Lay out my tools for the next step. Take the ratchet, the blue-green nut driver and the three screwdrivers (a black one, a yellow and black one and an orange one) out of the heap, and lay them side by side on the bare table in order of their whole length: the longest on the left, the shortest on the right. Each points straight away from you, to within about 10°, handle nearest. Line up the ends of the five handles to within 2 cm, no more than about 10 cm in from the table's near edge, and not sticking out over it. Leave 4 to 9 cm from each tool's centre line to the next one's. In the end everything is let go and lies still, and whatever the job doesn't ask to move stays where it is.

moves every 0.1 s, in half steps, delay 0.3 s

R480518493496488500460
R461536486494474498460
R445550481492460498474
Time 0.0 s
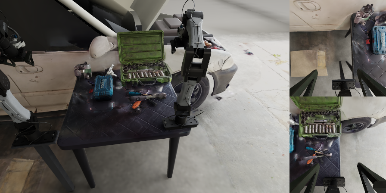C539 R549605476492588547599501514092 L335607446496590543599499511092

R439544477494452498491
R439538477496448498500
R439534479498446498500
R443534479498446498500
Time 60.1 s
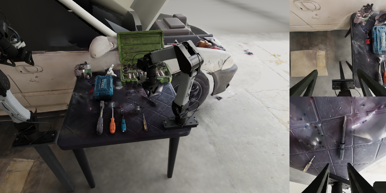C539 R508665451501600498572501569043 L335607446496590543599499511092

R512522497500508498500
R512522497500508498500
R510524496500508498500
R512522495498508498500
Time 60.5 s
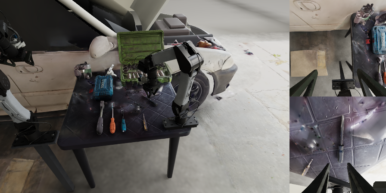C539 R508668451500600499573501568043 L335607446496590543599499511092

R512516495498508496500
R512512495498508498500
R512510497500506498500
R512510497500506498500
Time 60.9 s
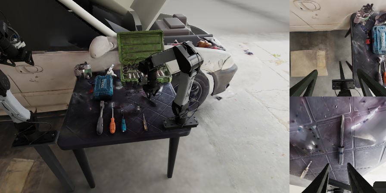C539 R508670451500600499573501568043 L335607446496590543599499511092

R512508497500506498500
R508506498500506498500
R504502500
hold
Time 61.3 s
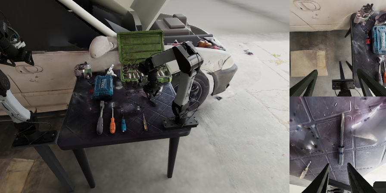C539 R509671450500600499574501567043 L335607446496590543599499511092

hold
hold
hold
R506516504
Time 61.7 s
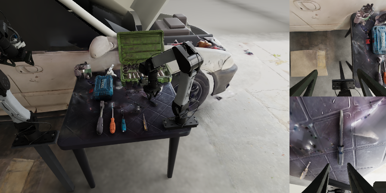C539 R509672450500600498575501566043 L335607446496590543599499511092

R508530504500502500500
R510530500
R506530496
R504532496
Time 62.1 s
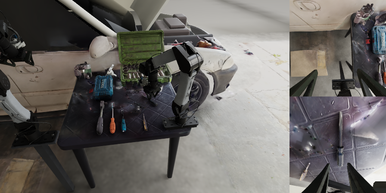C539 R509673451499600500576501565043 L335607446496590543599499511092

R502532496
R504526494
R504522494
R502520496
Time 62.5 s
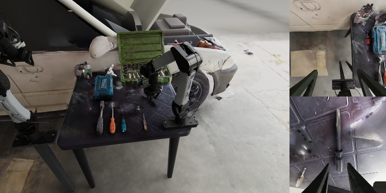C539 R510677451499600500577501564043 L335607446496590543599499511092

R502522496
R502524496
R504520494
R504514494
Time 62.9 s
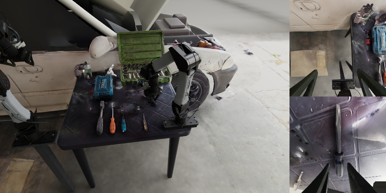C539 R510680451499600500577501564043 L335607446496590543599499511092

R502508496
R502506498
R502506498
R500504498
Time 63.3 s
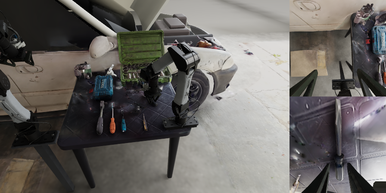C539 R510682451499600499577501564043 L335607446496590543599499511092

hold
hold
hold
hold
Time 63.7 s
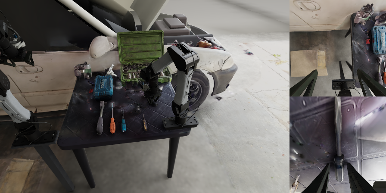C539 R511683451500600498577501564043 L335607446496590543599499511092

R498500500500498500460
R498500502500498500460
R498500502500500500480
R498500502502500500480
R498498502502500500480
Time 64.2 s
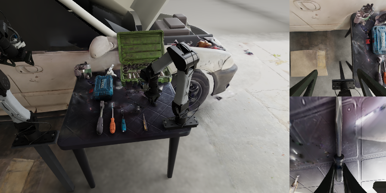C539 R511683450500600498577501564020 L335607446496590543599499511092

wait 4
R496488506
R494478510
R491456512
R487438511
R472436489506508504490
R458440466508514506490
R454450456508518506490
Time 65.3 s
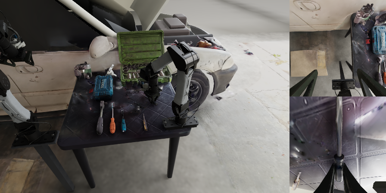C539 R511679450503600495576501564020 L335607446496590543599499511092

R452462448508528506490
R451470442506534506490
R453474436506536506490
R455478432504540504490
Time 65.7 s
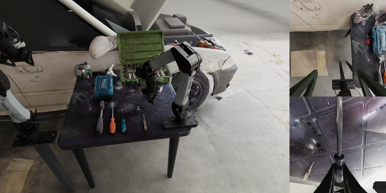C539 R505673443503600497578500562020 L335607446496590543599499511092

R457480428504544504490
R457484428502544504490
R455484430502546504490
R453486430502546504490
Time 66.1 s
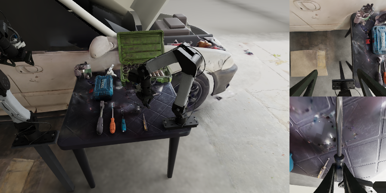C539 R499672432502600498584499555020 L335607446496590543599499511092

R453488430502546504490
R455496428500544502490
R455502428500542502490
R453502430500540504490
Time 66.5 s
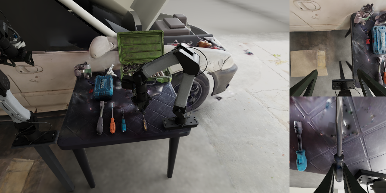C539 R492671420502600499591499541020 L335607446496590543599499511092

R464498454500532504490
R472508465500528504490
R473516471500524504490
R477522469500520502490
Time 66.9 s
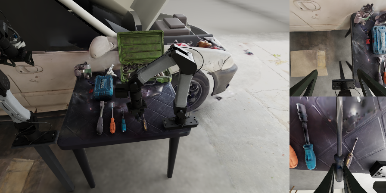C539 R487673408503600499596497527020 L335607446496590543599499511092

R485514477500516500490
R491514486500512502490
R492514492500508502490
R498518494
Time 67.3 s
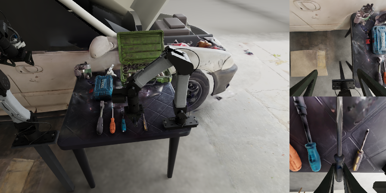C539 R483677403502600499598498518020 L335607446496590543599499511092

R508522496
R512522497
R514524497
R512522497
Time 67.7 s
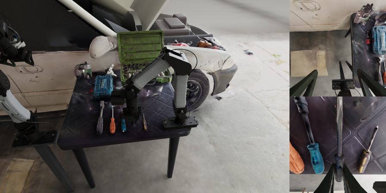C539 R481678403500600499599501515020 L335607446496590543599499511092

R512518497
R512512497
R512508497
R512506497
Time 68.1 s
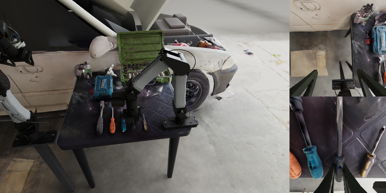C539 R481681403500600499599500515020 L335607446496590543599499511092

R512506497
R508504496
R506502498
hold
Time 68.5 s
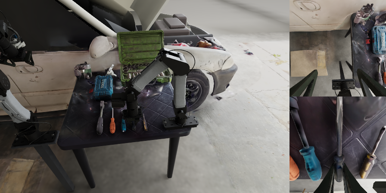C539 R481682402501600499599500515020 L335607446496590543599499511092

hold
hold
hold
R500500500500500500517
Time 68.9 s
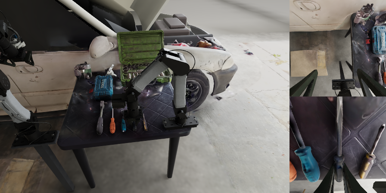C539 R482682402501600499599499514020 L335607446496590543599499511092

R500500500500500500517
R500500500500500500514
hold
hold
hold
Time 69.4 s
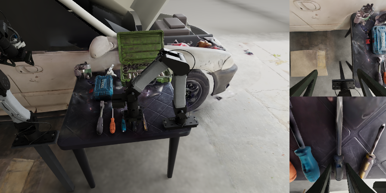C539 R482682402501600499599499514035 L335607446496590543599499511092

R494488500
R488478499
R482458499
R470440499500500506500
R472420499500500510500
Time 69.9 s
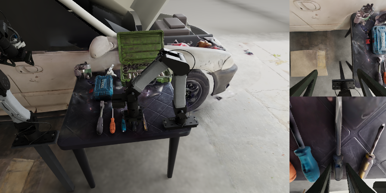C539 R483682402503600499599497514036 L335607446496590543599499511092

R474404499499500512500
R482392499499500514500
R488390499499500516500
R488422499499500514500
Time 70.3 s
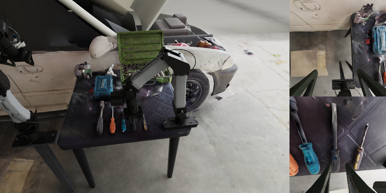C539 R484675402508600500599493514036 L335607446496590543599499511092

R482454499499500514500
R482476499500500510500
R486480499500500508500
R486480499500500508500
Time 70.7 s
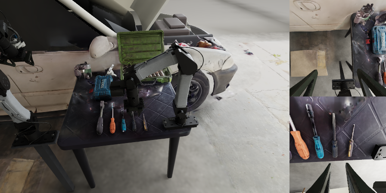C539 R484663402505600499599495514036 L335607446496590543599499511092

R486480499500500508500
R488482499500500508500
R492486500
R496492500
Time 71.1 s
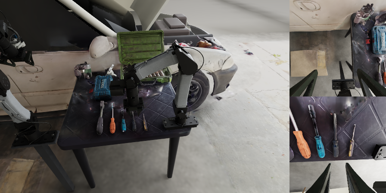C539 R484662402503600499599497514036 L335607446496590543599499511092

hold
hold
hold
hold
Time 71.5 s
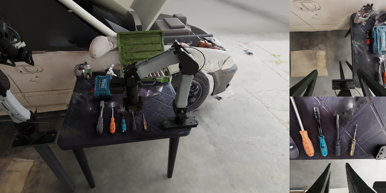C539 R483660402501600499599499514036 L335607446496590543599499511092

hold
hold
hold
hold
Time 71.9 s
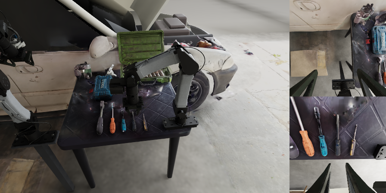C539 R483660402501600499599499514036 L335607446496590543599499511092

hold
hold
hold
hold
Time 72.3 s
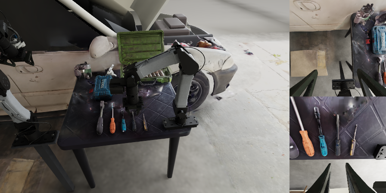C539 R483660402501600499599499514036 L335607446496590543599499511092

hold
hold
hold
hold
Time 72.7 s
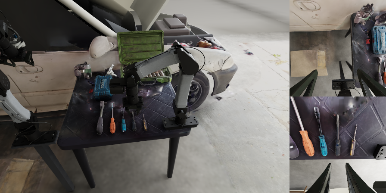C539 R482660402501600499599499514036 L335607446496590543599499511092

done
